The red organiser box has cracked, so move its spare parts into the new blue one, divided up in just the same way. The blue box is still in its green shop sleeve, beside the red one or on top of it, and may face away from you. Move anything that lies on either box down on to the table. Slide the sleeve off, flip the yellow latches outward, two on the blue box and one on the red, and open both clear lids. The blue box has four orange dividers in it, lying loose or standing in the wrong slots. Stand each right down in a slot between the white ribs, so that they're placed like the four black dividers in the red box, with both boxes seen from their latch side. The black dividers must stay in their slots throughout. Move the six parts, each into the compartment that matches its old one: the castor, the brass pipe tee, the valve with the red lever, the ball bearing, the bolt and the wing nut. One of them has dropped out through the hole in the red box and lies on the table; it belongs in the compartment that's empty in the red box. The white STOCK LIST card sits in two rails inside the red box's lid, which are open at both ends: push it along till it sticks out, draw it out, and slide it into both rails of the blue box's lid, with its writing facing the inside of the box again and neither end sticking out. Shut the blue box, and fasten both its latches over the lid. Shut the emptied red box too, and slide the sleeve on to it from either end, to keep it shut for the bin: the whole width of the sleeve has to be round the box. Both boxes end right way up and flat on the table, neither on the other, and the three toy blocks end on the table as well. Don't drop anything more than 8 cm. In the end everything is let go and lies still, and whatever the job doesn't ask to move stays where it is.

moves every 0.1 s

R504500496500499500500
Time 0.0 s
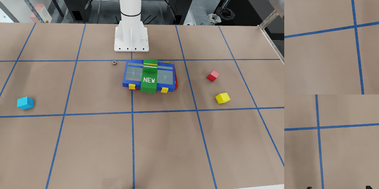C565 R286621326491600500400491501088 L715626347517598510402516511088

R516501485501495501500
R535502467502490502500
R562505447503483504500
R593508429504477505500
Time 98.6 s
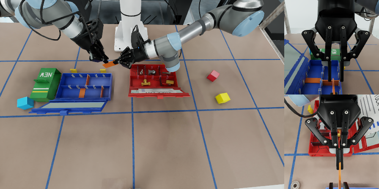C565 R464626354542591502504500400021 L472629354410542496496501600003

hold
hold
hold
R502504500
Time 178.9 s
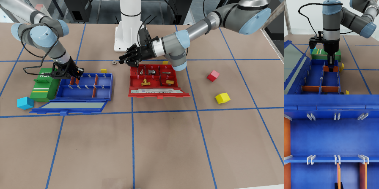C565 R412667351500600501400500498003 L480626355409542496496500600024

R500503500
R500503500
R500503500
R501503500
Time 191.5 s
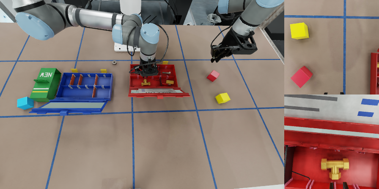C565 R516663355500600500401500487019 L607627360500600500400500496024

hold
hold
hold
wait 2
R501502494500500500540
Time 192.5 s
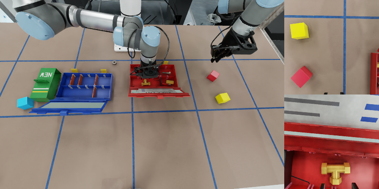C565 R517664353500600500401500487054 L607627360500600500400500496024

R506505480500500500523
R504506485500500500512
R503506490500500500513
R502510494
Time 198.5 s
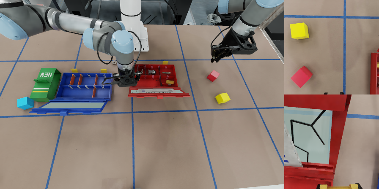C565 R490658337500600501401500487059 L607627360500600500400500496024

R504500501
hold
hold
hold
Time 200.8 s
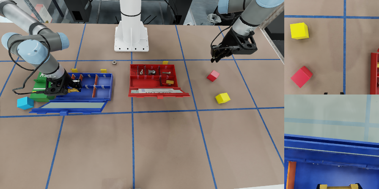C565 R413663327499600501401500488059 L607627360500600500400500496024

R497499500
R499500500
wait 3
R500505500
R500511500
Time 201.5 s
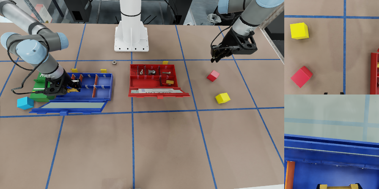C565 R412663327500600500401500488059 L607627360500600500400500496024

R500517500
R500522501
R500524501
R500525501
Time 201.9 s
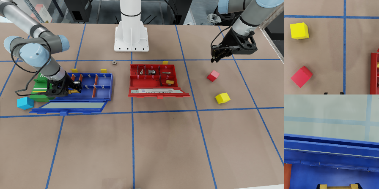C565 R412667327500600500401500488059 L607627360500600500400500496024

R501525500
R501526500
R501521500
R501517500
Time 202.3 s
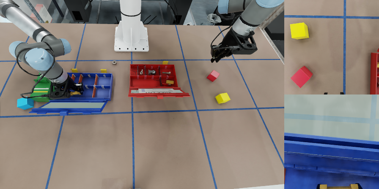C565 R412673327500600500401500488059 L607627360500600500400500496024

R501513501
R501511501
R501510501
R501507501
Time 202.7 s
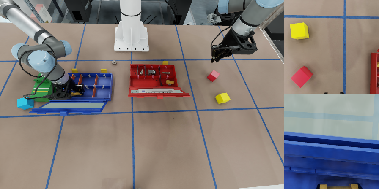C565 R412676327500600500401500488059 L607627360500600500400500496024

R501505500
R501503500500500499514
R501501500500500499506
R501501501500500500506
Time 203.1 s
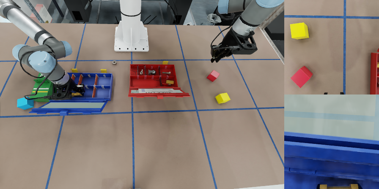C565 R413676327500600500401500488060 L607627360500600500400500496024

R500501501500501500506
R499495501500501500505
R499489501
R499483501
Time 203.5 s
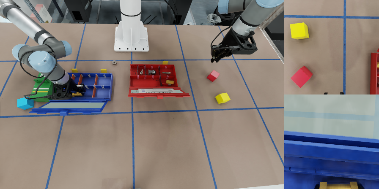C565 R413676327500600500401500488065 L607627360500600500400500496024

R499481500
R499478499
R499477499
R499476499
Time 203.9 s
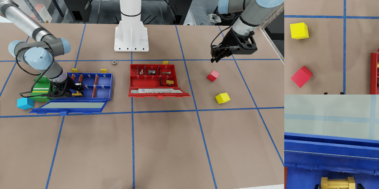C565 R413671327500600500401500489065 L607627360500600500400500496024

R500478499
R500478500
R500477500
R499476500
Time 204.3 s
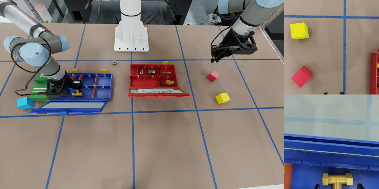C565 R413666327500600500401500489065 L607627360500600500400500496024

R499476500
R499475499
R499475499
R499474499
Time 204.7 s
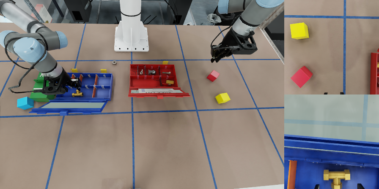C565 R413660327500600500401500489065 L607627360500600500400500496024

R499476500
R500481500
R500487500
R500492500
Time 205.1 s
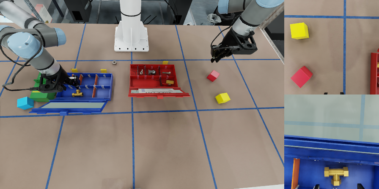C565 R413656327500600500401500489065 L607627360500600500400500496024

R500495499
R500497499
R500498499
hold
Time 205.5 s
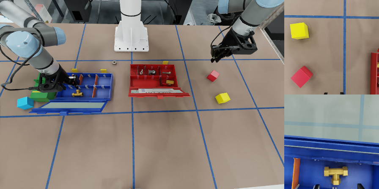C565 R412655327500600500401500489065 L607627360500600500400500496024

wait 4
R508503501
R533509503500500501500
R571518508500501502500
R615527518500502503500
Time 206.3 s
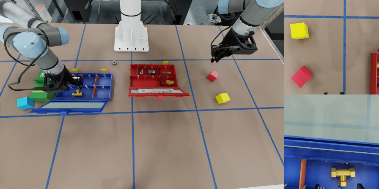C565 R420656327500600500401500489065 L607627360500600500400500496024

R602523517
R635524532500502502500
R604517528
R637516546500503501500
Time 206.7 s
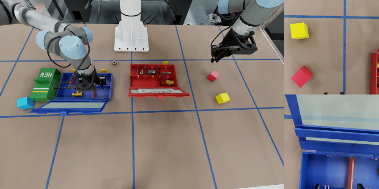C565 R448662333498600500400498490065 L607627360500600500400500496024

R606511539
R639507560500503500500
R608503549
R636496571500503500500
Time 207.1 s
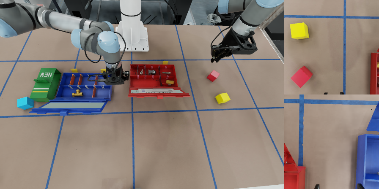C565 R478664344498600500400498493065 L607627360500600500400500496024

R604495557
R623487576500503499500
R593488560
R603481573500503499500
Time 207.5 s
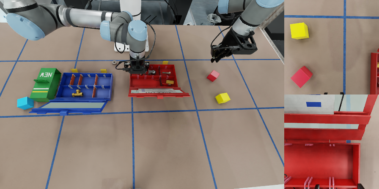C565 R505661359499600500400499495065 L607627360500600500400500496024

R599477575500503499500
R585478567
R562483550
R538489532
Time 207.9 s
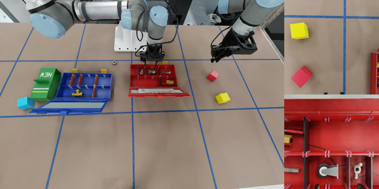C565 R525656375500600500400500497065 L607627360500600500400500496024

R520494518
R509498509
R504500505
R501501502
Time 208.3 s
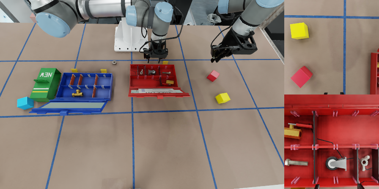C565 R529655378500600500400500497065 L607627360500600500400500496024

hold
hold
R498501499
R499500499
R499500499
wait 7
R500505497
R500510494
R500515491
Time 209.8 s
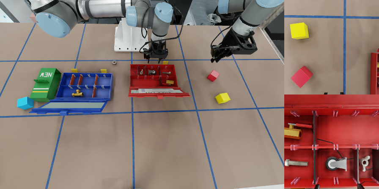C565 R529656377500600500400500497065 L607627360500600500400500496024

R500519489500501500500
R500521487
R501522487
R501523487
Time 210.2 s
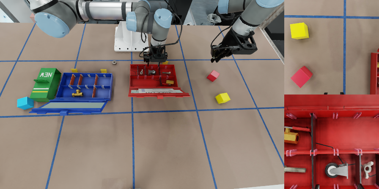C565 R529661375500600500400500498065 L607627360500600500400500496024

R501522487
R501522490
R501522493
R502523496
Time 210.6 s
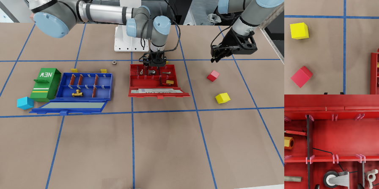C565 R529666372499600500400499498065 L607627360500600500400500496024

R502524498
R502524499
R502525500
R502521501
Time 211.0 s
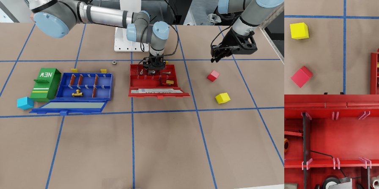C565 R529672371499600500400499498065 L607627360500600500400500496024

R502517502
R502513502
R502510502
R502508501
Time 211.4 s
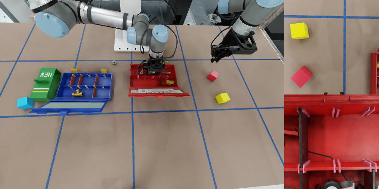C565 R529676371499600500400499498065 L607627360500600500400500496024

R502506501
R502504501
R502501502500500499460
R502499502500500499460
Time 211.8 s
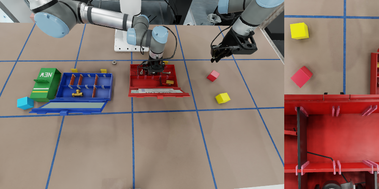C565 R529677371500600500400500498065 L607627360500600500400500496024

R502499502500500499460
R502499502
R501496501500500500460
R500491501500500500460
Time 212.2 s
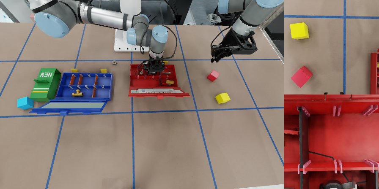C565 R529676371500600500400500498052 L607627360500600500400500496024

R500486501500500500460
R500481501
R500478500
R499476500
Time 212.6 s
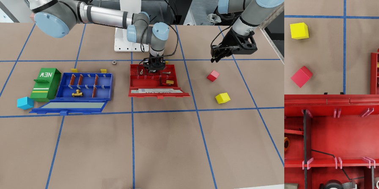C565 R530672372500600500400500498052 L607627360500600500400500496024

R499476499
R499478499
R499478499
R499478499
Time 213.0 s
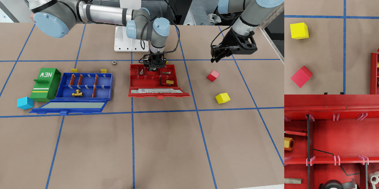C565 R529667372500600500400500498052 L607627360500600500400500496024

R500476500
R500475500
R501474500
R501476500
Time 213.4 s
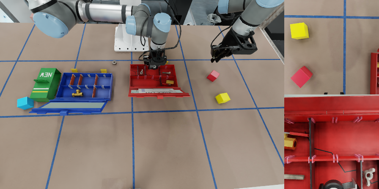C565 R529662372500600500400500498052 L607627360500600500400500496024

R502482500
R501488499
R501492499
R501495499
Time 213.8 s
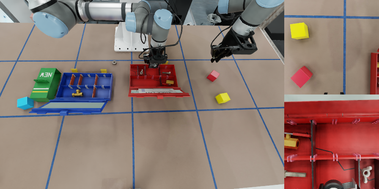C565 R529659372500600500400500498052 L607627360500600500400500496024

R502497500
R502497500
R502498500
hold
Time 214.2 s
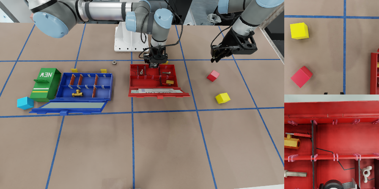C565 R529658372500600500400500498052 L607627360500600500400500496024

hold
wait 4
R492503496
R473508487
R443515474
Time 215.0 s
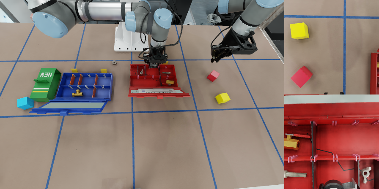C565 R528658371500600500400500498052 L607627360500600500400500496024

R406521461500500501490
R371522451
R389517459
R368511458
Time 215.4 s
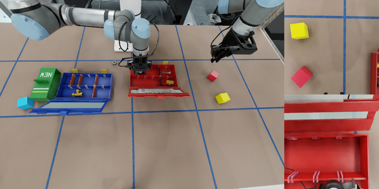C565 R503663360500600500400500498052 L607627360500600500400500496024

R401506471
R378499470
R358490473
R382490479
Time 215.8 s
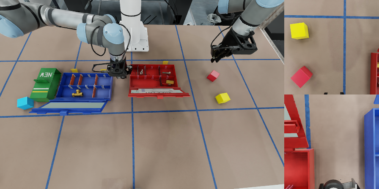C565 R475663353499600500400499498052 L607627360500600500400500496024

R369481484
R368473491
R396477495
R398472500
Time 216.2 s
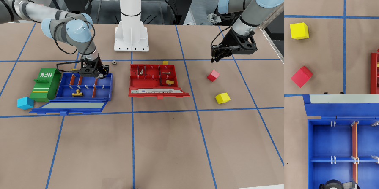C565 R445658349499600500400499498052 L607627360500600500400500496024

R412472504
R428475505
R450481505
R469488504
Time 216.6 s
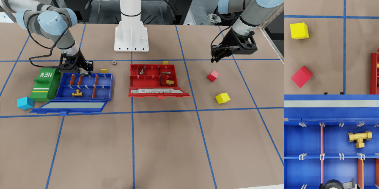C565 R427653350499600500400499498052 L607627360500600500400500496024

R484494502
R492497501
R496499501
R498499501
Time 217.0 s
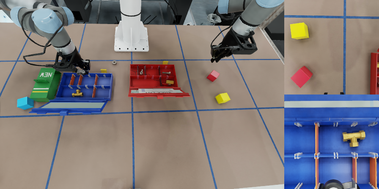C565 R425651351500600500400500498052 L607627360500600500400500496024

R498500501
hold
hold
hold
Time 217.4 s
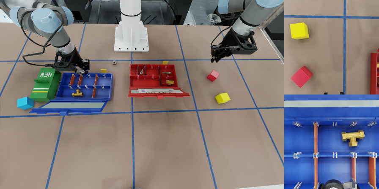C565 R424651351500600500400500498052 L607627360500600500400500496024

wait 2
R501506500
R501512500
R501518500
R500523500
R500522500
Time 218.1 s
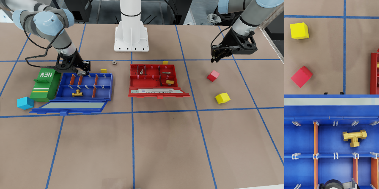C565 R424655351500600500400500498052 L607627360500600500400500496024

R500524500
R499524500
R499525501
R499526501
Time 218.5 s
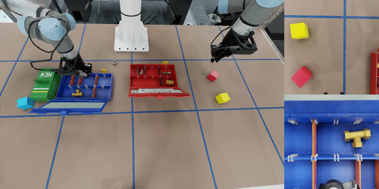C565 R424660351500600500400500498052 L607627360500600500400500496024

R499524501
R500524501
R500524501
R500525500
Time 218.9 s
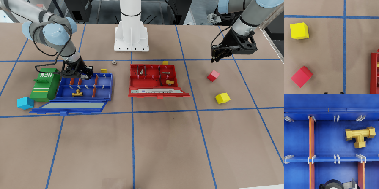C565 R424666351500600500400500498052 L607627360500600500400500496024

R500526500
R500526500
R500526500
R500521500
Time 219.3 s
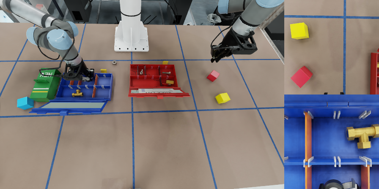C565 R424671351500600500400500498052 L607627360500600500400500496024

R500517501
R500513501
R501510501
R501509500
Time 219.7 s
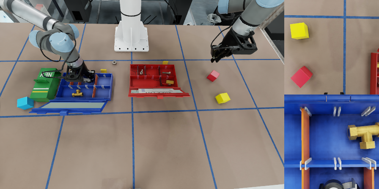C565 R424675351500600500400500498052 L607627360500600500400500496024

R501507500
R501505500
R500503500501500500514
R500501500501500500507
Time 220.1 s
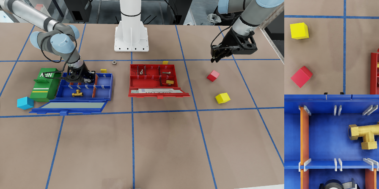C565 R424676351500600500400500498052 L607627360500600500400500496024

R500500501501500500507
R500499500500500500507
R500493500500500500506
R499487499
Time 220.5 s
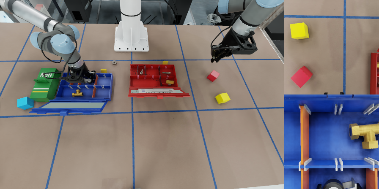C565 R424676351500600500400500498059 L607627360500600500400500496024

R499481499
R499481500
R499479500
R499478500
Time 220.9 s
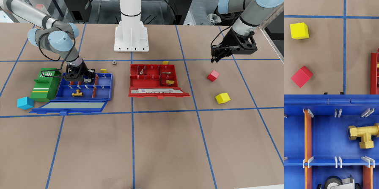C565 R425672351500600500400500498059 L607627360500600500400500496024

R499476500
R499478500
R499477500500501500488
R499477500500501500488
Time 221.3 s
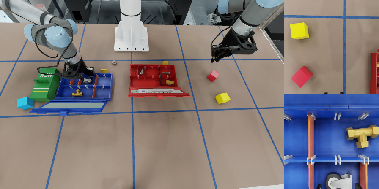C565 R425667351500600501400500498059 L607627360500600500400500496024

R499476500500500500488
R499475500
R499481500
R499486500
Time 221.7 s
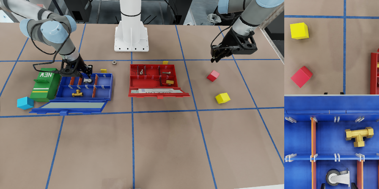C565 R425662351500600501400500498047 L607627360500600500400500496024

R498492500
R498495500
R498497500
R499498500
